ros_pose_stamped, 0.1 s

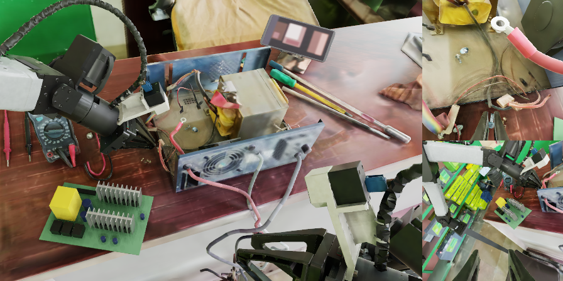R 6 -109 238, 64 68 -36, 47 -71 -53, 34. L 306 -39 40, -12 -71 -69, -99 7 10, 9. Camera -81 3 573, 55 -25 -80, -26 -96 12
right_pose: {position: {x: 0.0060, y: -0.1092, z: 0.2381}, orientation: {x: -0.819, y: -0.090, z: -0.431, w: 0.368}}
right_gripper: {position: 0.0343}
left_pose: {position: {x: 0.3065, y: -0.0389, z: 0.0396}, orientation: {x: 0.641, y: -0.659, z: 0.231, w: 0.319}}
left_gripper: {position: 0.0086}

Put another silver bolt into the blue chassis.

right_pose: {position: {x: 0.0062, y: -0.1093, z: 0.2380}, orientation: {x: -0.818, y: -0.089, z: -0.432, w: 0.369}}
right_gripper: {position: 0.0346}
left_pose: {position: {x: 0.3113, y: -0.0590, z: 0.0581}, orientation: {x: 0.651, y: -0.651, z: 0.213, w: 0.328}}
left_gripper: {position: 0.0029}
